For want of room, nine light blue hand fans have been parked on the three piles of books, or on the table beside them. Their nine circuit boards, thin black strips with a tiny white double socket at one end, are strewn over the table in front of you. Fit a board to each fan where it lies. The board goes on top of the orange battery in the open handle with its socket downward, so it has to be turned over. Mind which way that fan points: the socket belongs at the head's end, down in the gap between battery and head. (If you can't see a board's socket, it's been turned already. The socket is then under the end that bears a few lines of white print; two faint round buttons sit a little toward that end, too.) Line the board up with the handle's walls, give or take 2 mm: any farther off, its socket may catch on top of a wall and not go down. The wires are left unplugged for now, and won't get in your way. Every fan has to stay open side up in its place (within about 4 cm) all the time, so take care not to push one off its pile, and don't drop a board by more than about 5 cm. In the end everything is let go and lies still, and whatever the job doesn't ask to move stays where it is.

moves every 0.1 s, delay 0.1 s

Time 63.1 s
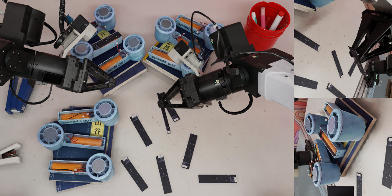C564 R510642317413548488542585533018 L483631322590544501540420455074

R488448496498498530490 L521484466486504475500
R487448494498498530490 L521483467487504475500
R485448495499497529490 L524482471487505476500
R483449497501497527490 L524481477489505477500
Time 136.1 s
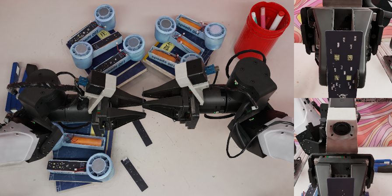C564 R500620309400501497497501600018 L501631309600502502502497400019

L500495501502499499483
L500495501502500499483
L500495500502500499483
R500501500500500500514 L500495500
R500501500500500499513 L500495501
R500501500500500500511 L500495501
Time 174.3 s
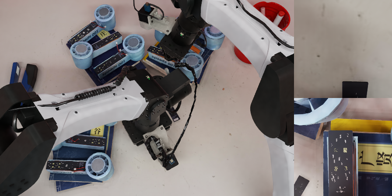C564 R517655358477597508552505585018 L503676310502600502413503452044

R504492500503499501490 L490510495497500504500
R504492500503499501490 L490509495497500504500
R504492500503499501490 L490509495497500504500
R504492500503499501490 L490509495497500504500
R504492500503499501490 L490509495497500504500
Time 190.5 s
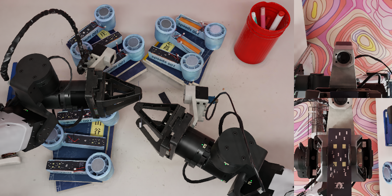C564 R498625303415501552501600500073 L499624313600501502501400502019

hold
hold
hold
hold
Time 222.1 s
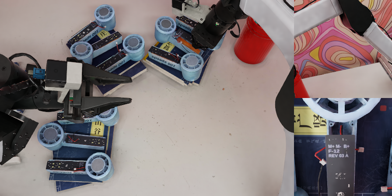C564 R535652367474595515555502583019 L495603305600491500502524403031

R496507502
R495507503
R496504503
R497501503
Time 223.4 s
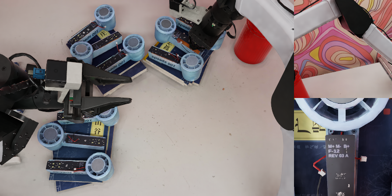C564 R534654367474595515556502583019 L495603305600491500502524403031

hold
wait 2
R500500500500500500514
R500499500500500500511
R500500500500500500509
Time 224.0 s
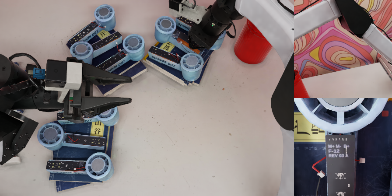C564 R534654367474595515556502583024 L495603305600491500502524403031

R500499500
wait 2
R500492500502500501500
R500484500504500501500
R500471499506500502500
R500458499509500503500
R505445490504501501500
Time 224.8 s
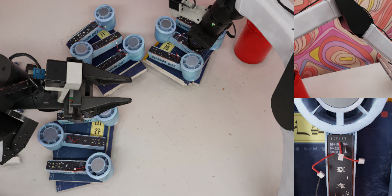C564 R534653368474595516556501583029 L495603305600491500502524403031

R510436481498501500500
R510449481497501499500
R510473480494501499500
R509498479492500498500
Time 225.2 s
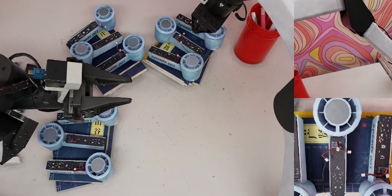C564 R534636368472594521556498583029 L495603305600491500502524403031

R507500484494500498500
R505498490497500499500
R505498493
R505497494
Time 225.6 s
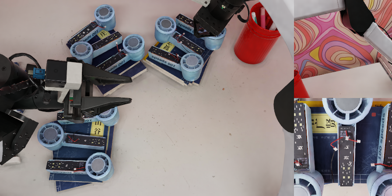C564 R534637365474595517556501583029 L495603305600491500502524403031

R505497494
R505497494
R505497495
R505497495
R504497494
R504497495
R504497495
R505497495
R505497495
R505497495
R505497495
R504497495
R503497495
R502497496
R502497496
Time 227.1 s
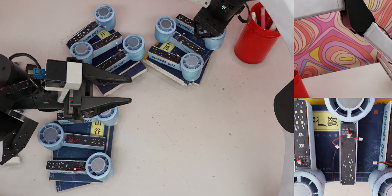C564 R535637364474595515556502583029 L495603305600491500502524403031

R502497497
R502497497
R502497497
R502497497
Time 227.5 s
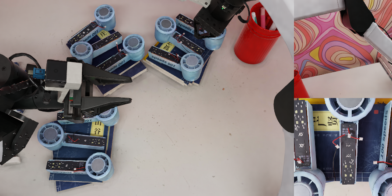C564 R535637364474595515556502583029 L495603305600491500502524403031

R502497496
R502497497
R502497497
R501496497
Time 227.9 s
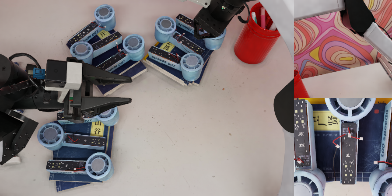C564 R535637364474595515556502583029 L495603305600491500502524403031

R502496497
R502496497
R502496497
R501496497
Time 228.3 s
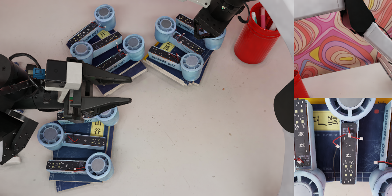C564 R535637364474595515556502583029 L495603305600491500502524403031

R502496497
done
